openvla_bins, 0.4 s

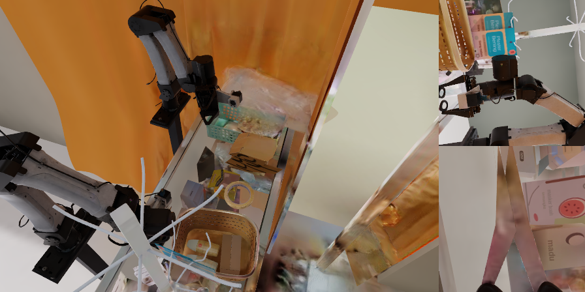R -190 258 833, 11 42 90, 90 35 -28, 70. L -42 -99 886, -4 73 -68, -14 -68 -72, 60. Camera 820, 0 -64 -77

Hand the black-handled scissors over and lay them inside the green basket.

134 85 120 128 128 128 80 128 128 128 128 128 128 160
